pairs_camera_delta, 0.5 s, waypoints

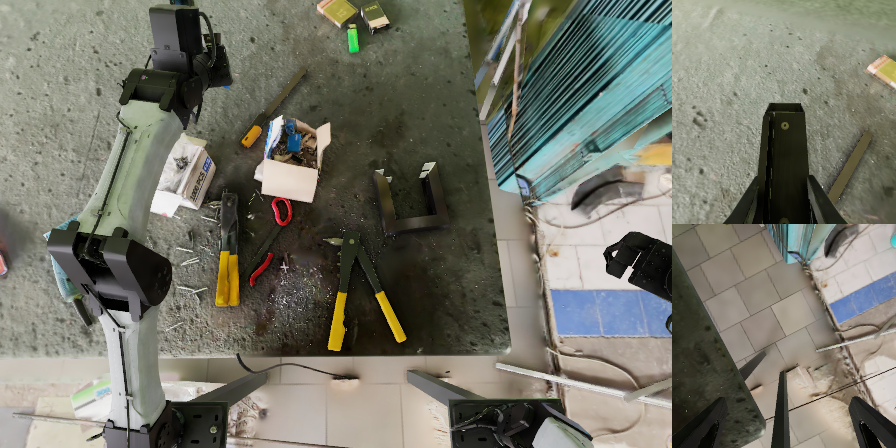R 460 63 547, 19 -9 98, 89 43 -13, 92. L -244 -317 697, -9 -57 82, 99 -11 3, 33. Camera 751, 0 -29 -96

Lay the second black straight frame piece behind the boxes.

R: position x=+0 y=+0 z=+0 grip=-1 | L: position x=-20 y=-3 z=+57 rotation rx=+0.6 ry=-0.8 rz=-2.7 grip=-33
